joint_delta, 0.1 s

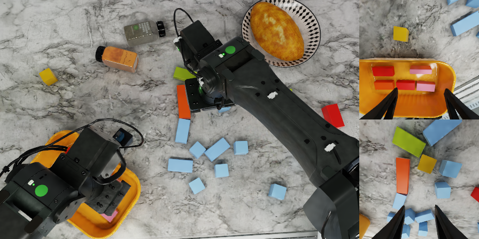R joints 32 120 104 -67 0 24, 366 -75 83, 8 5 -100, 13 -99 -4, 47. L joints -38 77 58 -62 1 0, 197 149 107, 12 -10 -99, -61 -79 1, 76. Camera 152 -3 749, 25 -1 -97, -6 -100 0

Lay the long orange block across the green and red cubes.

R520577609460499576501 L500500500500500500501
